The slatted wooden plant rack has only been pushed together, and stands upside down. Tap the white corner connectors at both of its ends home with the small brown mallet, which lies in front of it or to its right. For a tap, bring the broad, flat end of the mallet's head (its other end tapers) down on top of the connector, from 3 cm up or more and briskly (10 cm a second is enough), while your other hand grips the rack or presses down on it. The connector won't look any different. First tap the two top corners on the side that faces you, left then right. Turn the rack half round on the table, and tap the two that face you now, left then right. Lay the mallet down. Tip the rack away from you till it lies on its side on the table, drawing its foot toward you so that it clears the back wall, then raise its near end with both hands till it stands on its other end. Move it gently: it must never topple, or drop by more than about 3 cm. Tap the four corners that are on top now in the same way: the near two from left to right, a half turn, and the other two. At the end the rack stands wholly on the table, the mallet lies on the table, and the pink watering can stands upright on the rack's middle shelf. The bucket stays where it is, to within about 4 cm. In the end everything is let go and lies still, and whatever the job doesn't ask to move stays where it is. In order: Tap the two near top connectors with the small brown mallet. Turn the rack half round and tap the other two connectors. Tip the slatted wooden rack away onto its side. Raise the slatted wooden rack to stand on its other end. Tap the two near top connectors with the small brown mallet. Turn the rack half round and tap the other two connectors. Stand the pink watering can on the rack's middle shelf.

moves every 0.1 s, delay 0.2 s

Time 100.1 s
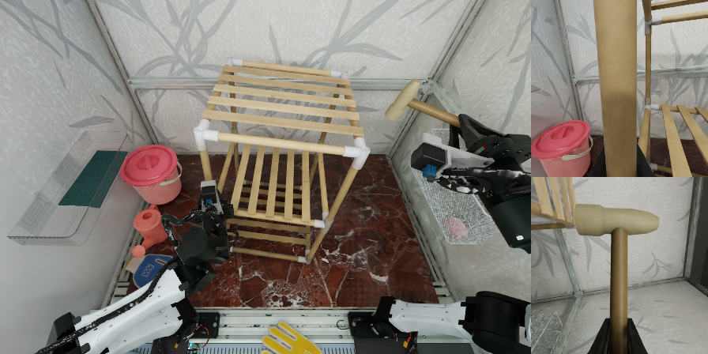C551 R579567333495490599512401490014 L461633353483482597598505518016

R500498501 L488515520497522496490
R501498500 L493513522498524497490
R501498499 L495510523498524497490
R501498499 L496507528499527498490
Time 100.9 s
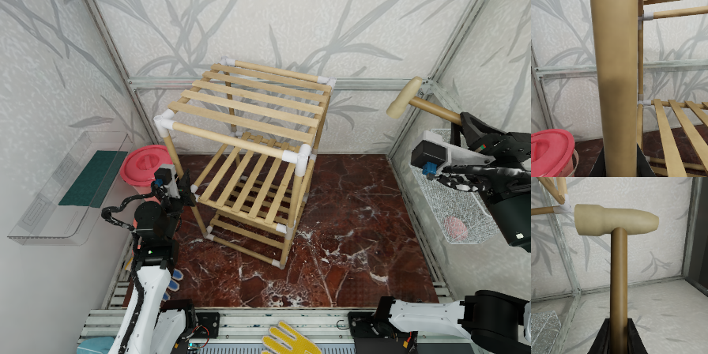C551 R579566333497489599512401489014 L442638370516489598599499483016

L510493546503531498490
L516492545504530498490
L517493545503528497490
L519493544502524497490
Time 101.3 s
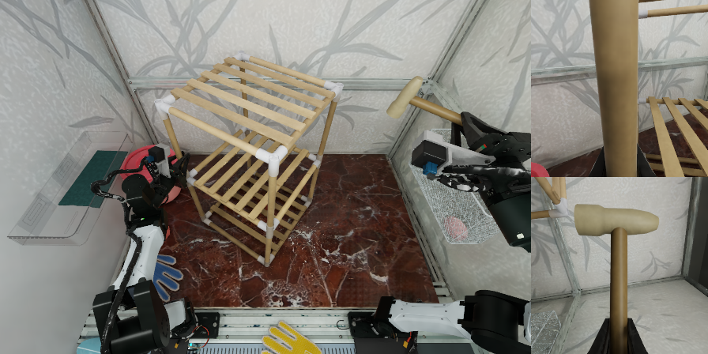C551 R579566333497489599512401489014 L440639387545489589589499455016

L519494544502520497490
L522496543501516497490
L524501545498513496490
L527507544496511496490
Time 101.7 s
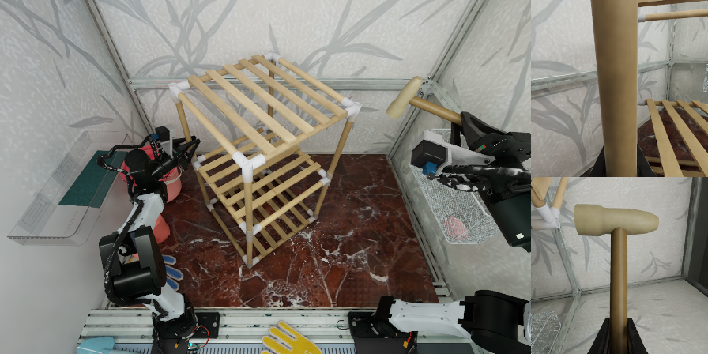C551 R579566333497489599512401489014 L447636401571486569570502428016

L528512544494510495490
L532517542492510495490
L535520541490510495490
L538522537489510496490
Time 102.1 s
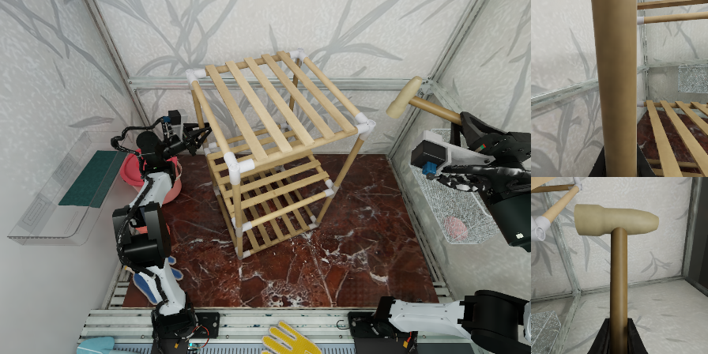C551 R579566333497489599512401489014 L458632410585483550552508415016

L542523533488510496490
L545525528487510496490
L548528525486511496490
L547531522485511497490
